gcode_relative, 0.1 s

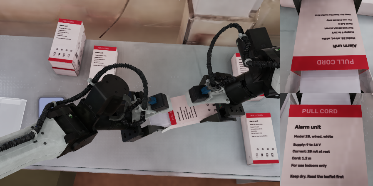R 260 -148 114, -15 61 -78, 97 25 0, 65. L 233 -40 113, 18 -78 -60, -97 -23 1, 54. Camera 57 -6 801, 32 1 -95, 3 -100 0

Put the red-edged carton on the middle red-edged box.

T1 G91 G1 X0.0 Y0.0 Z0.0 A0.0 B0.0 C0.0 S62.2
T2 G91 G1 X-0.1 Y0.3 Z-0.2 A0.0 B0.0 C0.0 S67.0
